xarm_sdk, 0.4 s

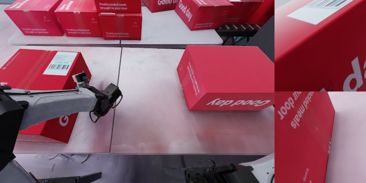R 303 -757 77, 91 30 -28, 17 -90 -41, 0. L 364 250 121, 58 80 -15, 72 -59 -37, 17. Camera 69 -4 555, 54 -6 -84, -6 -100 3
right.set_servo_cartesian([302.5, -756.6, 77.3, -124.1, -60.4, -41.2])
right.set_gripper_position(0)
left.set_servo_cartesian([364.2, 249.7, 120.6, -112.2, -66.6, -15.7])
left.set_gripper_position(156)

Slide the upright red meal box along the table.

right.set_servo_cartesian([303.2, -757.1, 84.7, -124.6, -61.2, -40.9])
left.set_servo_cartesian([354.9, 305.2, 142.5, -118.6, -78.8, -1.9])
left.set_gripper_position(171)
